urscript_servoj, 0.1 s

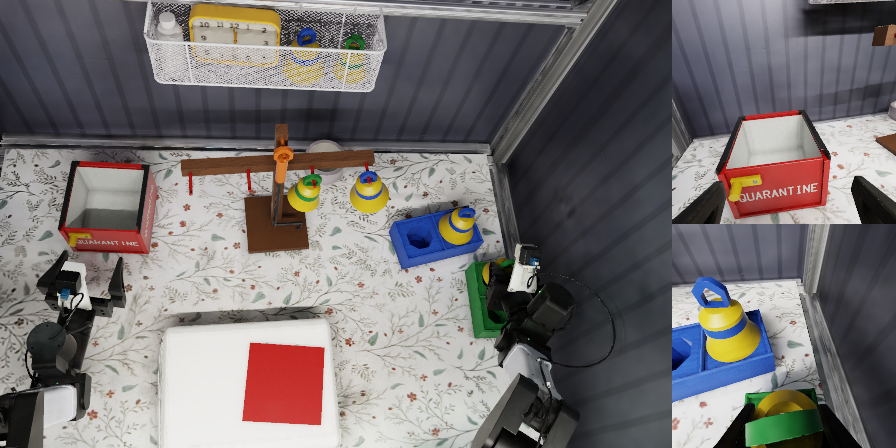R joints -36 98 46 21 -27 -15, 410 -499 112, 88 -7 -46, -8 -100 -1, 45. L joints 2 97 22 75 10 6, 415 289 159, 99 -13 0, -13 -99 -7, 92. Camera 2 -2 1205, 42 -13 -90, -6 -99 12
servoj([-0.6277, 1.7063, 0.8001, 0.3629, -0.4726, -0.2638]) # right
rq_move(129) # right
servoj([0.0312, 1.6955, 0.3822, 1.3052, 0.1777, 0.0973]) # left
rq_move(0) # left

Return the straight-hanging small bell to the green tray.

servoj([-0.6285, 1.7502, 0.7619, 0.4202, -0.4779, -0.2602]) # right
rq_move(255) # right
